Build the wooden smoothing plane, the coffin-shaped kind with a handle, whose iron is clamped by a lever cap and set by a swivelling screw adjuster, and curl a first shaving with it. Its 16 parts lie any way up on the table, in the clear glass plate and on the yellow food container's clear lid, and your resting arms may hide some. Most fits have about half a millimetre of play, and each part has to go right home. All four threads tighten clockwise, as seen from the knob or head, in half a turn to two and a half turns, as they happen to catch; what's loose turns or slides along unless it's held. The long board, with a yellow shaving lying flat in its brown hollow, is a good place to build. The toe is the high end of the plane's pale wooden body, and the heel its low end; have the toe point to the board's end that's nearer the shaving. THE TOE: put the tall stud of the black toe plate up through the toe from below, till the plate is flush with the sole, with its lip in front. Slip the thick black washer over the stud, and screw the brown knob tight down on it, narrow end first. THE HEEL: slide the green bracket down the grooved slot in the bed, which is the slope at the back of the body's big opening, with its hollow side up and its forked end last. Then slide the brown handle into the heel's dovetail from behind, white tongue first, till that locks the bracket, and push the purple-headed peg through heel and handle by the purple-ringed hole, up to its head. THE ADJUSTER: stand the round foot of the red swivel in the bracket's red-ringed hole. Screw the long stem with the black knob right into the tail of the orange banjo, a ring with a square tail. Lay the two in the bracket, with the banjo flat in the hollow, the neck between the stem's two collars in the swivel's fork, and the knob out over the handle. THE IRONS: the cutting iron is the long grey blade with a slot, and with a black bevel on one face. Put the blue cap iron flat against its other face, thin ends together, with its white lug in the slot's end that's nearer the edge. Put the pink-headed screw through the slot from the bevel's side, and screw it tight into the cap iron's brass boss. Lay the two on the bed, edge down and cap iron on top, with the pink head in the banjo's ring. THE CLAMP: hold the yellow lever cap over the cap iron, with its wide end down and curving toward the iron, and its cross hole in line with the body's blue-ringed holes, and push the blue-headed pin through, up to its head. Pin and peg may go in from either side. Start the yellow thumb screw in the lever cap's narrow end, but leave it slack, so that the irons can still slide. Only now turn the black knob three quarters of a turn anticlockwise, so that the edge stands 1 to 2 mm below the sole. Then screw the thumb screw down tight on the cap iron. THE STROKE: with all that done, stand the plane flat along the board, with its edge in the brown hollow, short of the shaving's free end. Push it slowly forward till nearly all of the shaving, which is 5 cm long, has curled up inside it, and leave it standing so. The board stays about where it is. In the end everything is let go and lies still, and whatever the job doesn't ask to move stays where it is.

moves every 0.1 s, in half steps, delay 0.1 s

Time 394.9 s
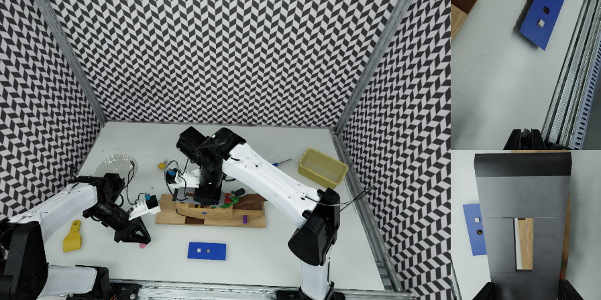C550 R484661335483598506511496599052 L440689317561575475532447421010

R478536455502500506490 L511488483498500490491
R484544459502500506490 L511490481496500492491
R488542464502502506490 L509490482496500492491
R493548466502500504490 L507490486496500494491
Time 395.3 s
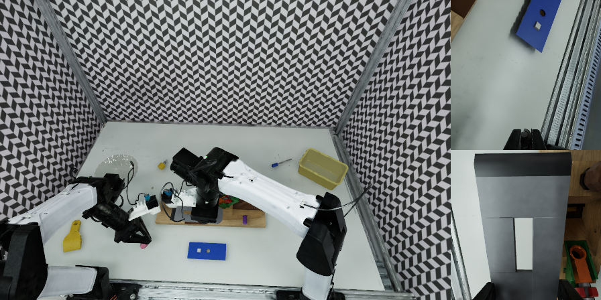C550 R484670326486599502508499600052 L441688315563574474531447421010

R497552468504500504490 L506494492
R501550472 L504496496
R505554476502502504490
R505558480502502506490
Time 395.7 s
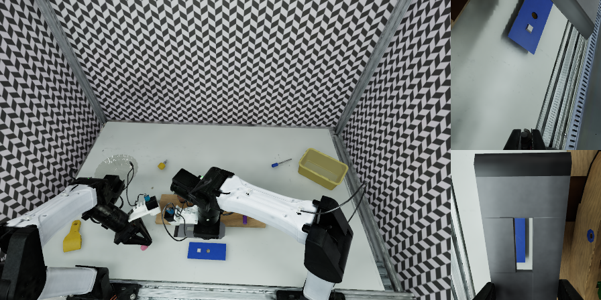C550 R486680319490599500506500600052 L442687314564572473529445422010

R507554484502502506490
R507554484502502504490
R503544488504502506490
R504538492504502508490
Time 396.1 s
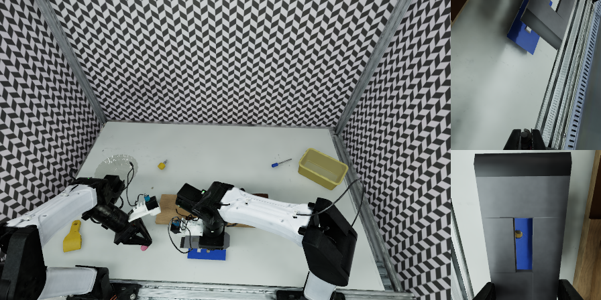C550 R489690315493600498506502600052 L442687314564572473529445422010

R504532494504502506490
R502526496504502506490
R498522498504502508490
R500520498504502506490
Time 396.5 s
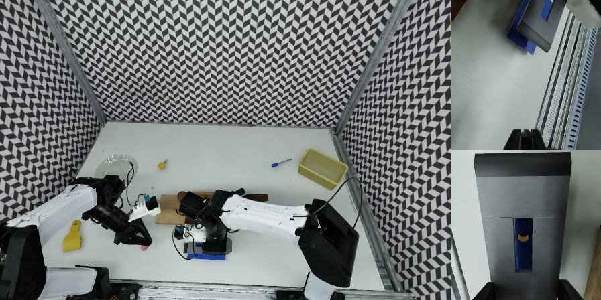C550 R491695314493600498506502600052 L442687314564572473529445422010

R500516500504502506490
R498514500504502506490
R500514500504502506490
R502516498
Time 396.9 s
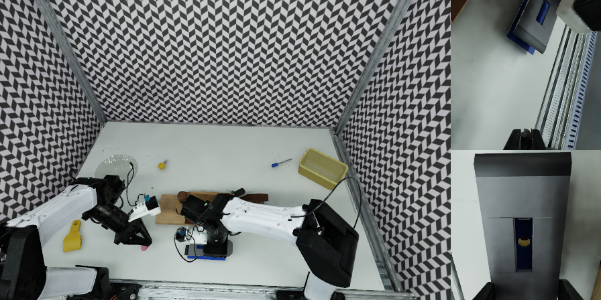C550 R491698313493600498506502600052 L442687314564572473530444422010

R500512498
R498506500
R496500502502502506490
hold
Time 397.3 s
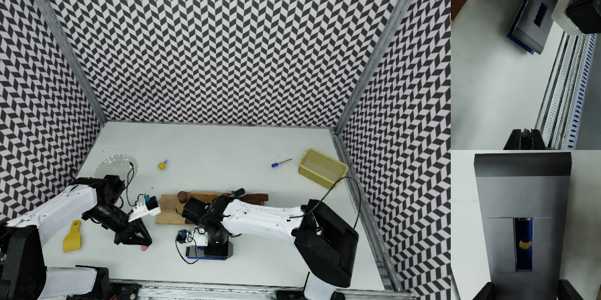C550 R491700313492600499506502600052 L442687314564572473530444422010

hold
hold
R498506500502504506490
R498510502500504506490
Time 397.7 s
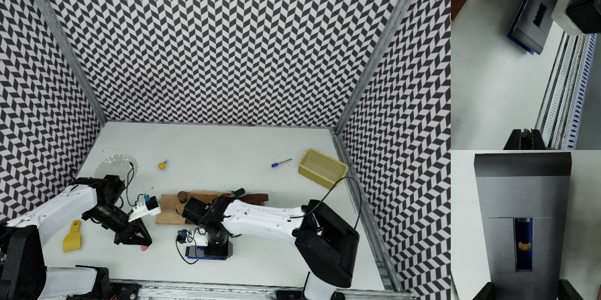C550 R491700313491600499506501600052 L442687314564572473530444422010

R496514502500504506490
R494516502
R494516500
R496516500
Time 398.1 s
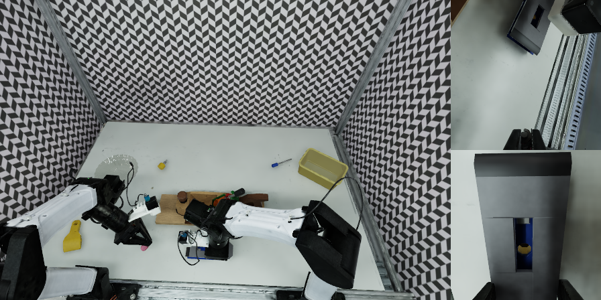C550 R491702313489599500507500600052 L442687314564572473530444422010

R496514500
R498510500
R498508500
R500508500
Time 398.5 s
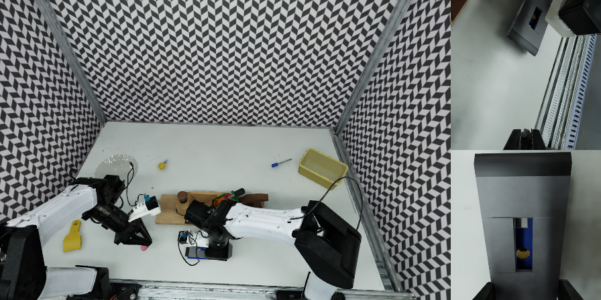C550 R491702313488599501507500600052 L442687314564572473530444422010

R500508498
R500508498
R500508496
R502508496
R502508498
R502508498
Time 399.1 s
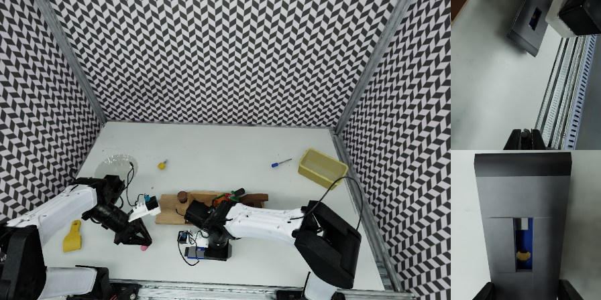C550 R491703313488599500507501600052 L442687314564572473530445422010

R500504498
R500502500
hold
hold
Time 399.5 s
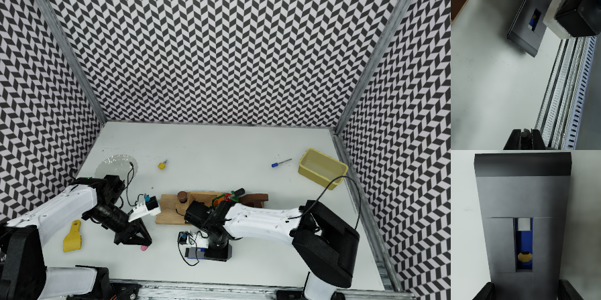C550 R491704313489599500507501600052 L442687314564572473530445422010

R500502500498498498490
R500504500
R500504502
R498502502
R498500504
hold
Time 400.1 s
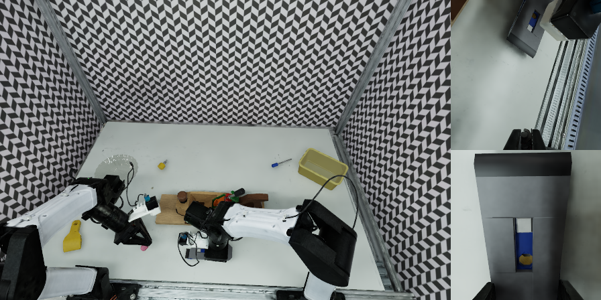C550 R491705313489599498507502600052 L442687314564572473530445422010

R500498504
R502498504
R502500504
hold
hold
R502502502
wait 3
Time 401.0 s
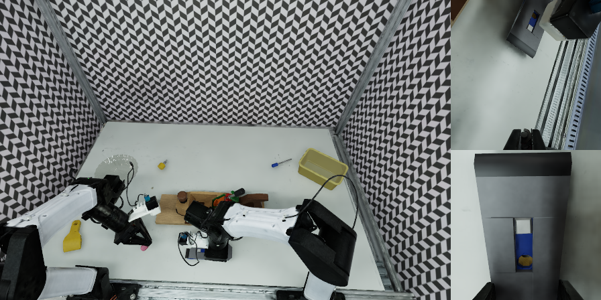C550 R491705313489599498507502600052 L442687314564572473530445422010

hold
R502500502502500500514
R502500502502500500510
R502506502502500500508
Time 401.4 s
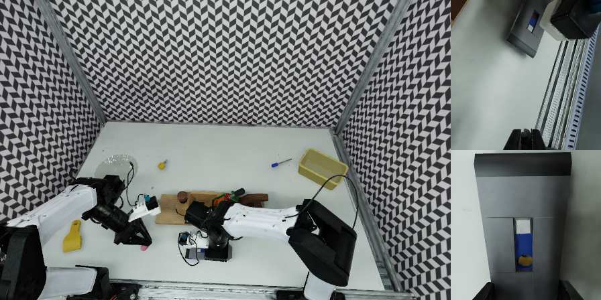C550 R491705313489599498507502600062 L442687314564572473530445422010

R502510502
R500508502
R500504502
hold
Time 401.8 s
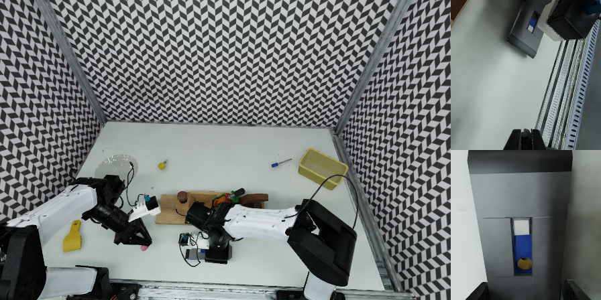C550 R491706313488599499507502600061 L442687314564572473530445422010

hold
hold
R502502500500500496460
R502502500500500496460
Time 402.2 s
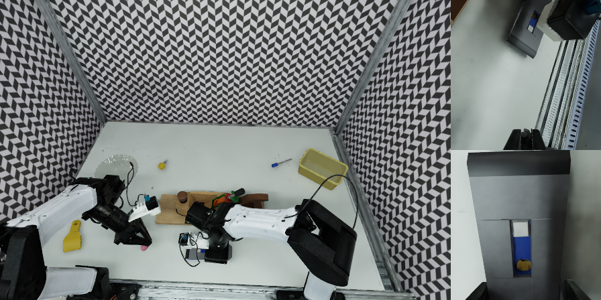C550 R491706313488599499507502600052 L442687314564572473530445422010

R502500500500500498460
R502500500500500498460
R502500500500500498460
hold
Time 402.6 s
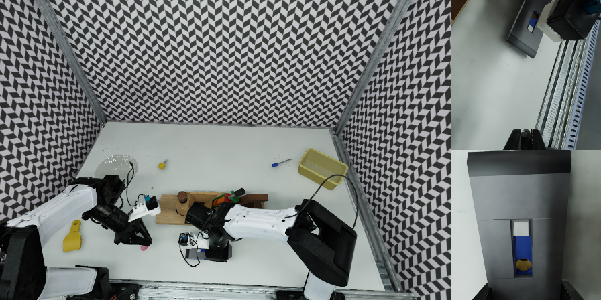C550 R491706313488599499507502600052 L442687314564572473530445422010

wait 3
R498496500
R498492500
R498490492
R497490484
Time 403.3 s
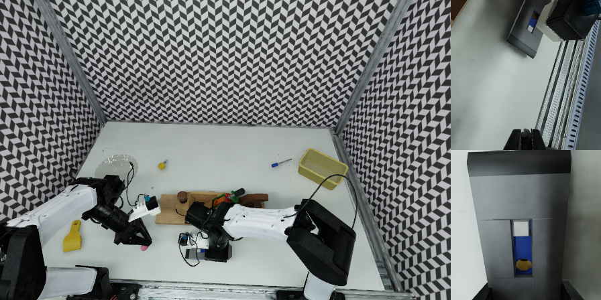C550 R491706313489599499507502600052 L442687314564572473530445422010

R497490478
R499490476
R499490476
R501492472
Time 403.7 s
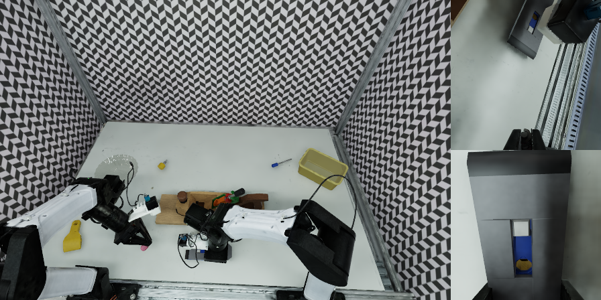C550 R491706312490599500507501600052 L442687314564572473530445422010

R503494470
R503494474
R505496478
R505498484
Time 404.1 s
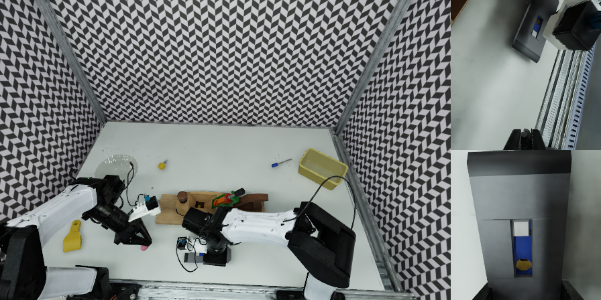C550 R490706310490599500507501600052 L442687314564572473530445422010

R505500484
R505502484
R505502484
R507502484
R507502484
R507502484
R507502484
R505500486
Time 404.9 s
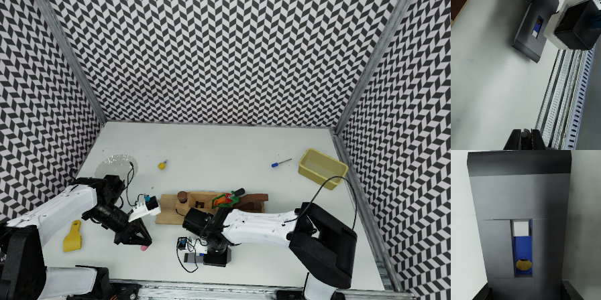C550 R490706310488599501507500600052 L442687314564572473530445422010

R503500488
R504500490
R504500492
R504500494
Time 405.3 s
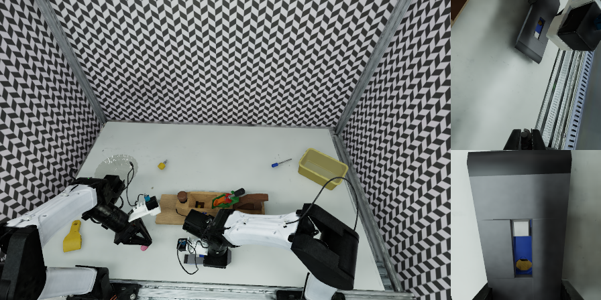C550 R490706309488599501507500600052 L442687314564572473530445422010

R504500496
R504500496
R504500496
hold
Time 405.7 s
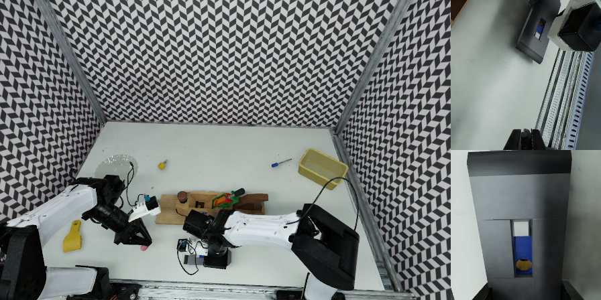C550 R490706309488599500507501600052 L442687314564572473530445422010

hold
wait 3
R500500504 L500500506498492500491
R500498504 L501500512494486502491
R500498504 L503498524488472505491
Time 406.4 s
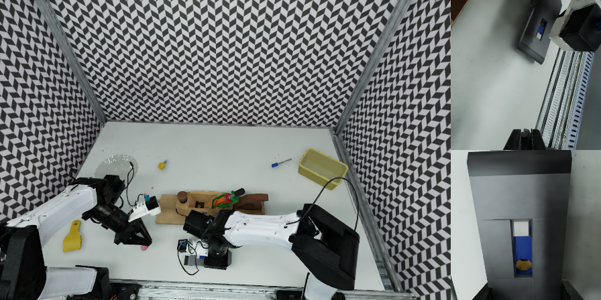C550 R491706308488599499507502600052 L442688315564572474531444423010

R498500504 L505496534482460505491
R498498504502500500514 L508494544480452505491
R500498504502500500514 L510490550478450503491
R500490504502500500513 L512486552478448499491
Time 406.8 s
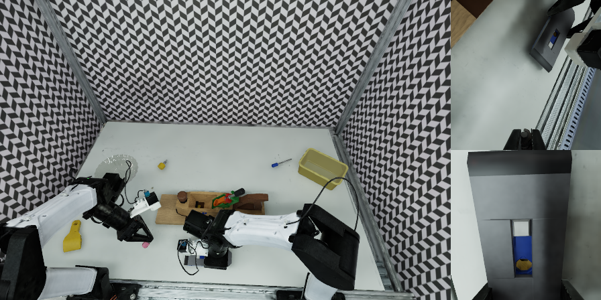C550 R492706307490599498507503600065 L442688319565573479547440435010

R492480508 L512484554476446497491
R483454517508500510500 L512484552474444495491
R475428525513498513500 L512484554474444495491
R448418546527496523500 L512482554474446493491
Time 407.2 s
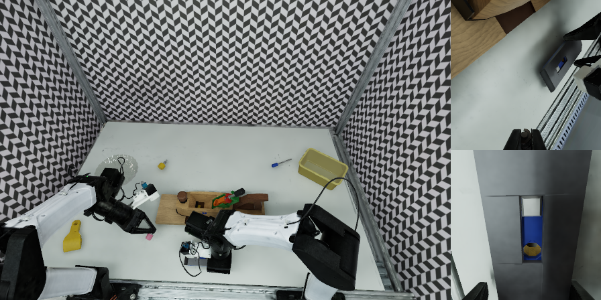C550 R494704306493600496507504600065 L443687325568573487561435455010

R427420565539494530500 L510480554474446491491
R439446559535494526500 L508484542482460491491
R431452565539494528500 L508484542480460491491
R417444574545494532500 L510482546478458491491
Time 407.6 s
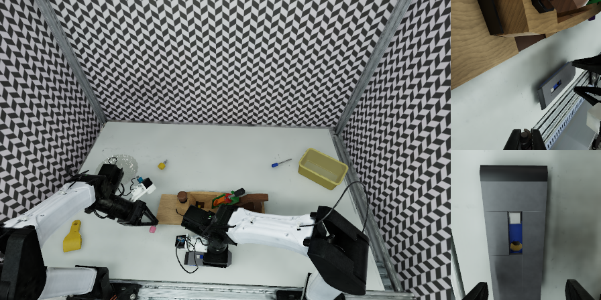C550 R489698311486599506505495600065 L444685329570571493568430477010

R423446567541496532500 L508484540484466491491
R413434572546498536500 L508482542481464489491
R407426578550498538500 L508482544479462487491
R417430570544498536500 L506484538483468489491
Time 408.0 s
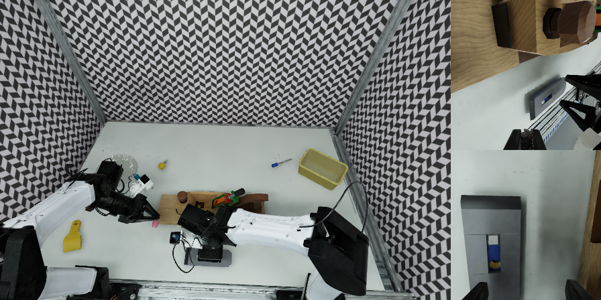C550 R483696317479596519503481598065 L445684333572569498569428495010

R411418574546500538500 L506482542481466489491
R407412578550502542500 L506480544479462487491
R417416568544502538500 L506482540483468489491
R413408570546504540465 L506480544481466487491
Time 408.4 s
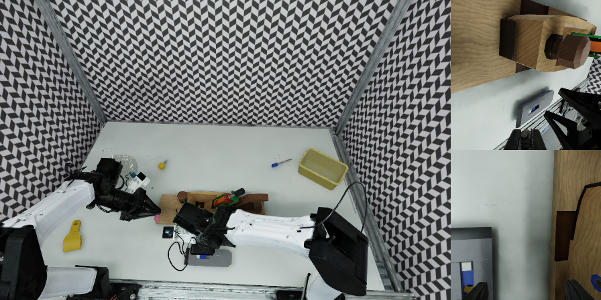C550 R476691323469589533504467594065 L446682337574567503566426513010

R411400574550504542465 L506476546479464485491
R421406566544506538482 L504480540485470487491
R419398568546506542500 L504478542483468485491
R417392570548508544500 L504476544479464483491
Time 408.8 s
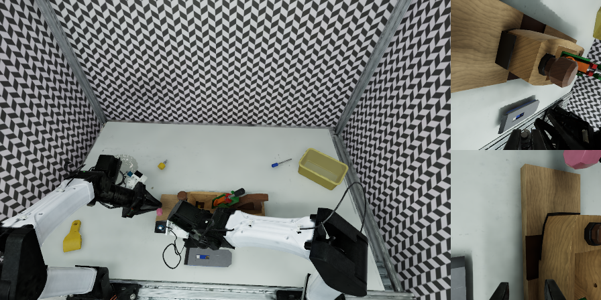C550 R470685328462581545507455589031 L446680340576565508561426529010

R427402563542508540500 L504478540483470485491
R429400561542510540500 L504476540483472485491
R433402561540512538500 L504478538485474485491
R435404559538512536500 L504478538485474485491
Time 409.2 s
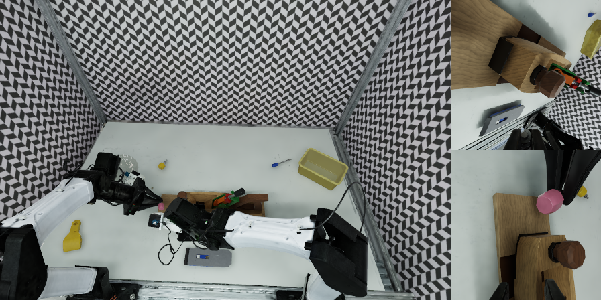C550 R464678334455570556514444582031 L447678343577562512552427544010

R440410553534510535500 L501482534487478487491
R448418550529510533500 L501480534489478486491
R454426548527510531500 L501480534489480486491
R456430548525510529500 L501480534489480486491
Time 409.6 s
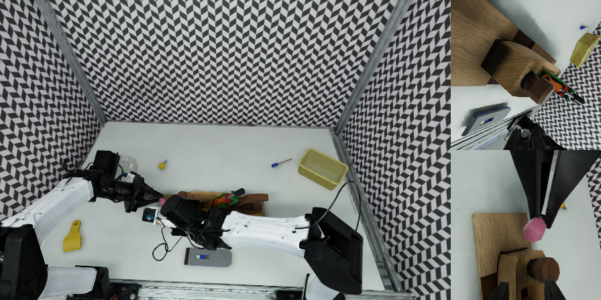C550 R460674338452562562519438576031 L447677346578560515544429554010

R460432548523510527500 L501480532491482486491
R462432548521510527500 L499480532491482488491
R466434544519510525500 L499484526496488490491
R470436537517508525500 L499482528496486490491
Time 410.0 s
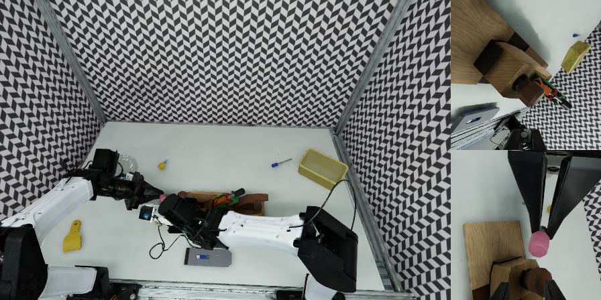C550 R457673339450558564521436574031 L447675348579558517537431562010

R473440533517508523500 L501482530493484488491
R475442531517508521500 L501482528493486488491
R477444531515508521500 L499484526498490490491
R477446529515508521500 L499486522502494492491
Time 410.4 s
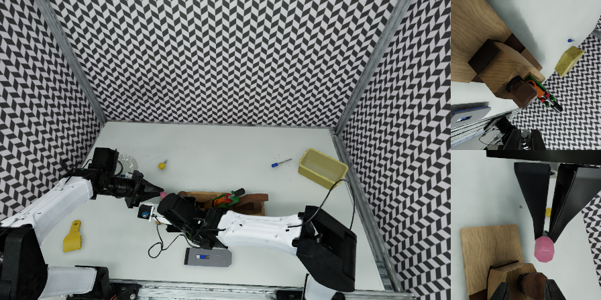C550 R456672340450557565522435573031 L448674349580557519532433567010

R479450527513506519500 L499488520504496494491
R483458521511506516500 L499490518504498496491
R489472515507504512500 L499490518504498496491
R494486506504502508500 L499492516
